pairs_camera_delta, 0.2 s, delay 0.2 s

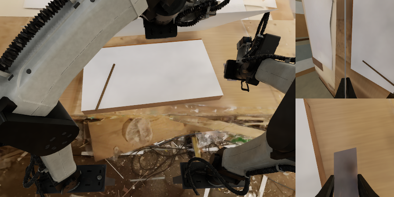R 333 -111 675, 9 -16 98, 99 13 -7, 37. L 21 -196 415, -3 -27 96, 8 96 28, 3. Camera 617, 2 -46 -89

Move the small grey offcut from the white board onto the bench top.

R: position x=+47 y=-23 z=+19 rotation rx=+5.4 ry=-4.0 rz=-5.9 grip=-37 | L: position x=+0 y=+0 z=+0 rotation rx=+0.0 ry=+0.1 rz=+0.0 grip=-3
